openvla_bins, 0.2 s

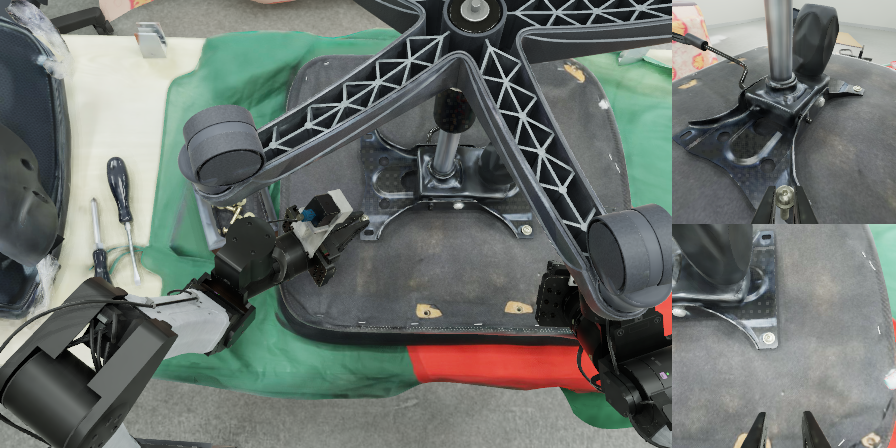R 291 58 779, 3 -37 93, 100 5 -2, 24. L 30 -3 842, 83 -40 37, 52 80 -29, 13. Camera 909, 0 -33 -94

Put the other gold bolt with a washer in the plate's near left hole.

128 128 128 128 128 128 65 134 131 133 128 128 128 16
